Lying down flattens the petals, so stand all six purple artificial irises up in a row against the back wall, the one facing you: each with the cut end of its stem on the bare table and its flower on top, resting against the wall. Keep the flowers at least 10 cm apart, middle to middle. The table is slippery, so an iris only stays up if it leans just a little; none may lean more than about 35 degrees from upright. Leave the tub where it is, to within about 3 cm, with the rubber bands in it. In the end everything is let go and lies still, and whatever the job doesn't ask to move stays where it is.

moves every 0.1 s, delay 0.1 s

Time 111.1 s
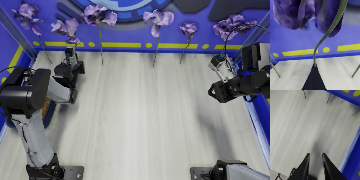C560 R571627322483591538592500540033 L423650391496505600599513503000

L485514515499494499500
L485515512498494499500
L485513510498494499500
L485512507499494499500
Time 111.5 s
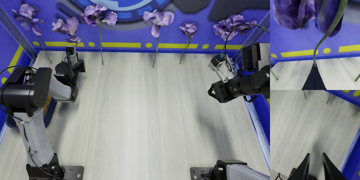C560 R571627322483591538592500540033 L423651393496505600599513503000

L484511507499494499500
L485512506499494499500
L485511506499494499500
L485511506499494499500
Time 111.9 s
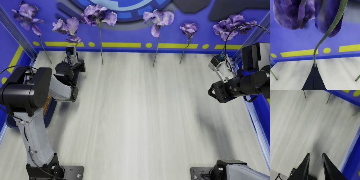C560 R571627322483591538592500540033 L423651393496505600599513503000

L485510506499494499500
L485510506499494499500
L485510506499494499500
L485510506499494499500
L485510506499494499500
L486509504499495499500
L490506503499496499500
L495502502
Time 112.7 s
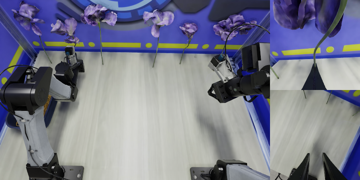C560 R571627322483591538592500540033 L420653394493506600599512507000

L498501502
L499502501
L499502501
L499502501
L499502501
L499502501
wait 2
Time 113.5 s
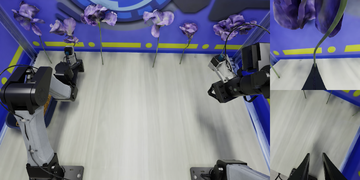C560 R571627322483591538592500540033 L420653395491506599599512508000

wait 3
L501503502500502500500
L501506504
L501506503
L502505503500503499500
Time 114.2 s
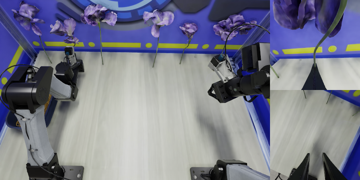C560 R571627322483591538592500540033 L419655395491507599599512508000

L503503504501504499500
L503502504501504499500
L504503503501505499500
L505501504501505499500
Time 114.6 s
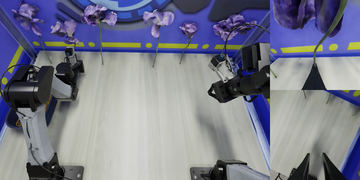C560 R571627322483591538592500540033 L418657396491508599599511508000

L506500503502505499500
L506500503502504499500
L505499501501504500500
L504498501501503500500
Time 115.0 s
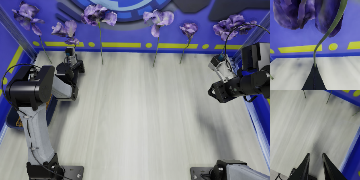C560 R571627322483591538592500540033 L419659397493507599599510506000

L504498500501503500500
L504498500501503500500
L504498500501503500500
L504498500501503500500
L504498500501503500500
L504498500501503500500
L504498500
L503499500
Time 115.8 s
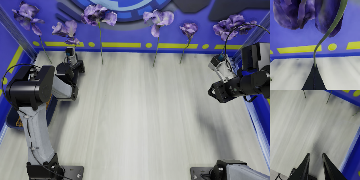C560 R571627322483591538592500540033 L419658398494507600599510505000

hold
hold
hold
hold
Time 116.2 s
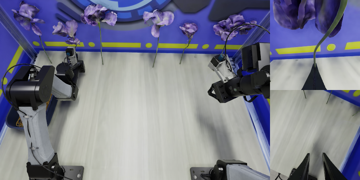C560 R571627322483591538592500540033 L420658398496506600599510504000

L499501502
L500502505499500500500
L500502504
L500501502
L499502501498500500520
L500502500498500500520
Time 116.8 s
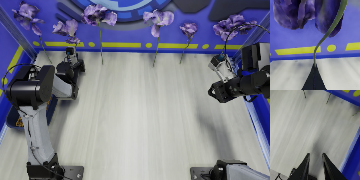C560 R571627322483591538592500540033 L420658399496506600599510503004

L500501500499500500527
L500500499499500500515
L500499496499500500511
L500498493
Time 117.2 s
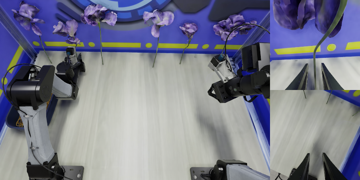C560 R571627322483591538592500540033 L420659399496507600599510503035

L500497487
L500496481
L501491476
L501482474
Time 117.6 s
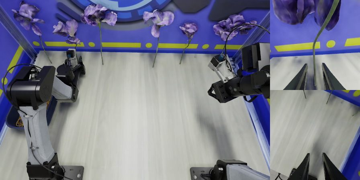C560 R571627322483591538592500540033 L420662395496510599599510503038

L505470472
L508464470501500500500
L512459465497499500500
L514456462493499500500
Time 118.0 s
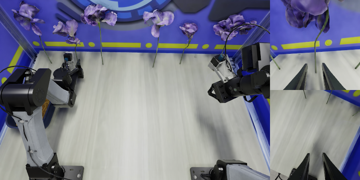C560 R571627322483591538592500540033 L420657387496512599599510503038

L518453460492499500500
L515453460492498500500
L511461465493497500500
L508468469494497500500
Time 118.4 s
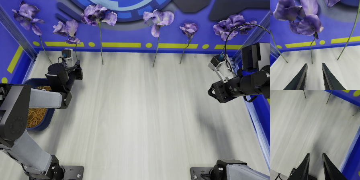C560 R571627322483591538592500540033 L426645376498526597599510499038

L505480476495497501500
L503486481497497501500
L501492487
L500495490
